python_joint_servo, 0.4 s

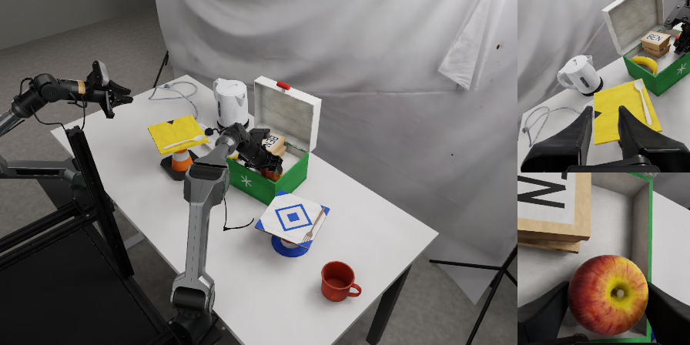R joints 21 125 -103 -33 55 33, 470 -65 127, 55 -14 -83, 24 -92 31, 72. L joints -7 31 -51 1 51 24, 189 277 362, 89 -12 -44, -30 -88 -38, 26. Camera -230 -798 1037, 49 55 -68, 75 -67 0
right.servo_j([0.358, 2.182, -1.796, -0.574, 0.960, 0.573])
right.gripper.move(0.072)
left.servo_j([-0.122, 0.549, -0.895, 0.022, 0.897, 0.418])
left.gripper.move(0.026)

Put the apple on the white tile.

right.servo_j([0.360, 2.147, -1.929, -0.521, 1.104, 0.471])
right.gripper.move(0.059)
